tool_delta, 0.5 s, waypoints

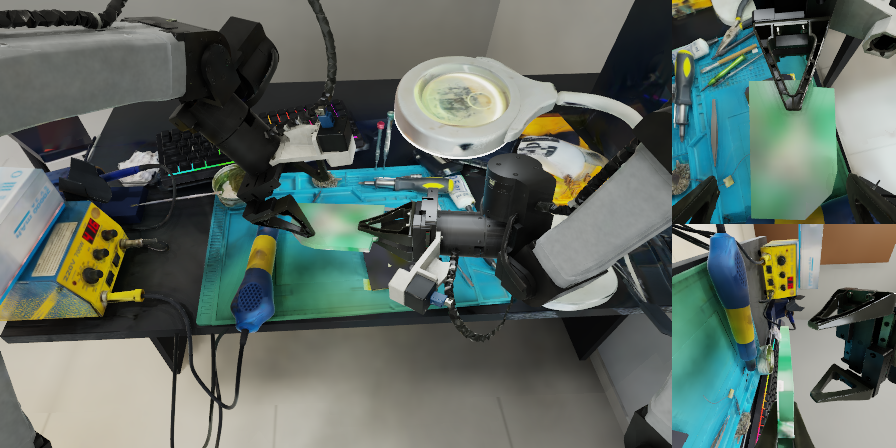R 40 436 382, -97 14 19, -13 -99 4, 8. L -31 406 404, 61 79 -5, -18 8 -98, 92. Camera 551, 0 74 67, 100 0 0

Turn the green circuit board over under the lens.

R494489505502497500494 L500500500500500500501
